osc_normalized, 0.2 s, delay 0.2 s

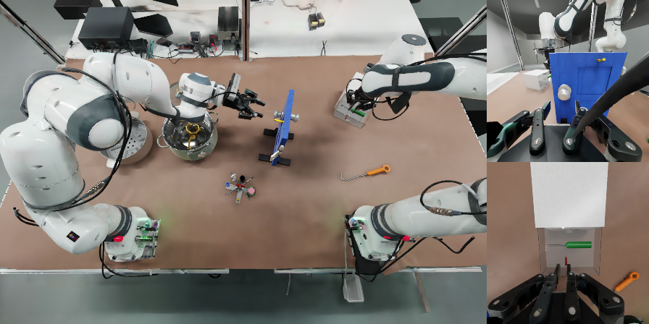R 495 -487 160, 1 1 -100, -51 -86 -1, 15. L 463 -57 205, -20 -94 -28, -98 21 0, 56. Camera -51 22 935, 35 1 -94, 0 -100 -1

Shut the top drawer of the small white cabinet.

[-0.075, 0.030, -0.044, -0.006, -0.001, -0.002, 0.80, 0.000, 0.000, 0.000, 0.000, 0.000, 0.000, -0.31]
